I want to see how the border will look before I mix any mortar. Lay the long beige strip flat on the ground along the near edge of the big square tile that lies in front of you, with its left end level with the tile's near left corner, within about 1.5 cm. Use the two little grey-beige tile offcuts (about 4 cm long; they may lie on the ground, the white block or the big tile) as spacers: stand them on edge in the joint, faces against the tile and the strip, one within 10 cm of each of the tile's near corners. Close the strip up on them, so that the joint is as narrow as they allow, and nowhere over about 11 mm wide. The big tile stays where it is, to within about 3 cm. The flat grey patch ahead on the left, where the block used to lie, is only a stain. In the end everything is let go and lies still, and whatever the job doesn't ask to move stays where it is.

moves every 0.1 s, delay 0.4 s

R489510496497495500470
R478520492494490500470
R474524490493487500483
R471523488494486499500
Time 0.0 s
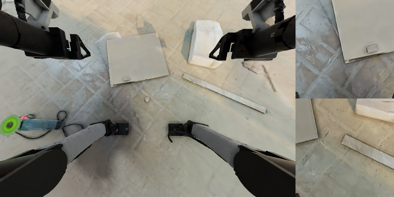C577 R566563305501590544600500500094 L435563307501589546600500498093

R471522488495485498500
R472520489496486498500
R472521490495486498500
R472523490495486497500
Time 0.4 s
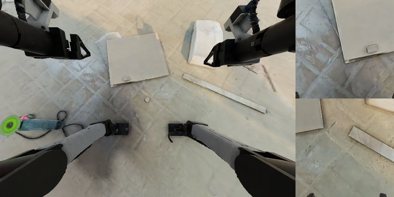C577 R561570303496593536600501508064 L435563307501589546600500498093

R473522490495486497500
R473523489495486497500
R473523490495486497500
R474522490496487497500
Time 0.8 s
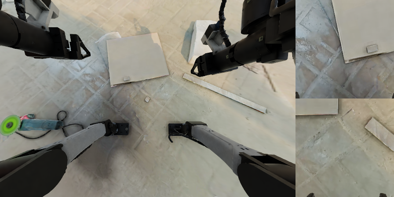C577 R551579299492596528597501524064 L435563307501589546600500498093

R473524490495487496500
R473526490494487496500
R474525491494488496500
R474527491494488495500
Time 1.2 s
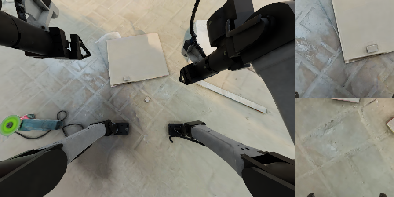C577 R541587295491598519592501540064 L435563307501589546600500498093

R473528491494487495500
R474527491494488495500
R474528490494488495500
R473528490494488494500
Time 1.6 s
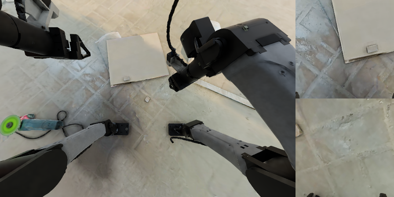C577 R532595291492599511584500554064 L435563307501589546600500498093

R474526490494489494500
R474528489494489494500
R475528489495489493500
R477526488495489493500
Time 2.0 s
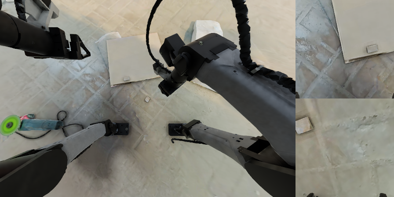C577 R523604288496600504574501567064 L435563307501589546600500498093

R485518492496493495500
R489515494497494496500
R490512495498495496500
R489512493497494495500
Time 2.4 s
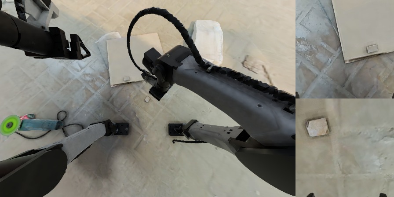C577 R513612285501600498564501577064 L435563307501589546600500498093

R490512493497495495500
R493508496498496496500
R493505498499496497500
R493503498499497498500
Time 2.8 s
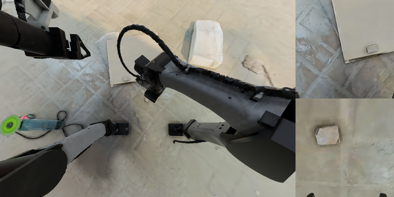C577 R509617283505600496558501582064 L435563307501589546600500498093

R492503498499496498500
R493504497499496497500
R494503498499497497500
R496501499499498498500
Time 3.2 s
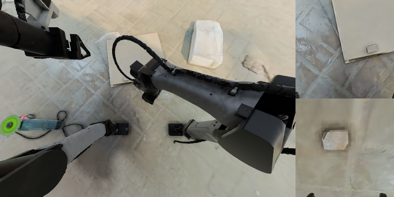C577 R506621281508599494554501584064 L435563307501589546600500498093

hold
R499498500
R500498499
R500498499
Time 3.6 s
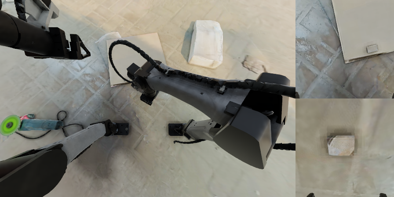C577 R504623281510599493551501586064 L435563307501589546600500498093

R501498499
R501499498
R501499498
R501499498
R501499498
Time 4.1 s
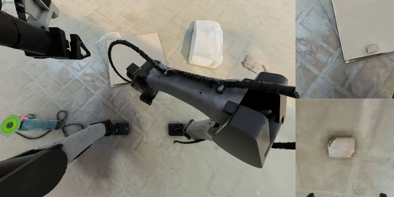C577 R504623281509599494551501586064 L435563307501589546600500498093

R501499498
R501499498
R502499498
R502499498
R502500498
R502500498
R502500499
R502500499
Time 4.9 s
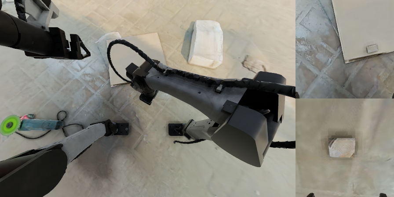C577 R503622281510599493551501586064 L435563307501589546600500498093

R502500499
R502500499
R502500499
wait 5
R495509501497500496500
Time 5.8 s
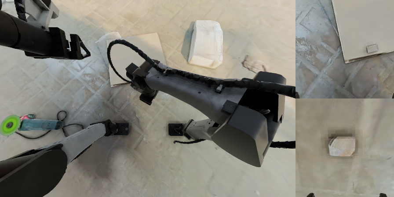C577 R504622281510599493551501586064 L435563307501589546600500498093

R491518503495501492500
R488524504494501489500
R489523502494501490500
R493515500496502492500
R496510500498502494500
R497508499498502495500
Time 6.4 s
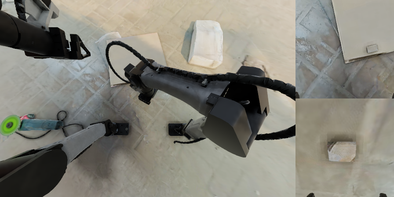C577 R502626282515598489550501586064 L435563307501589546600500498093

R498509499498502496500
R499509499498502496500
R500508498499502497500
R499508499
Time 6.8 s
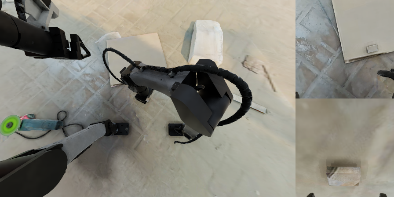C577 R499632283523596485550501587064 L435563307501589546600500498093

R499508499
R498507499
R498506500
R498504500
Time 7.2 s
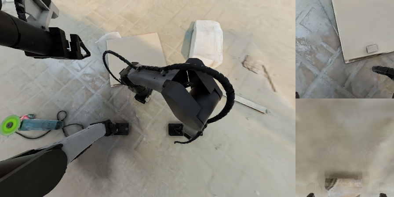C577 R499635283526595483550502586064 L435563307501589546600500498093

R499503500
R499503499
R499503499
R499503499
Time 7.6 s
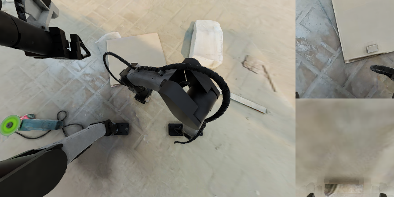C577 R498636283527595483551501586064 L435563307501589546600500498093

R499503499
R499503499
R500502499
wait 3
R501503499
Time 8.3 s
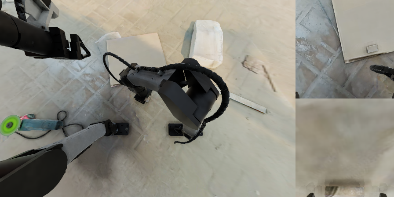C577 R498636283526595483551501586064 L435563307501589546600500498093

R501506499
R501506499500500500460
R502505498499500499460
R502503498499500499477
R502503497499500500489
